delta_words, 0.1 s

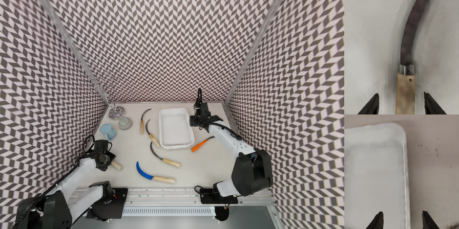R 140 623 450, -15 78 61, 99 11 10, 42. L -429 770 226, -26 94 22, 44 -9 90, 53. Camera 798, -1 78 63, 100 1 0

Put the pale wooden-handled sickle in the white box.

R left 3 up 1 tipleft 1 open 1 L left 4 down 12 away 7 tipaway 3 ccw 2 tipleft 1 close 1
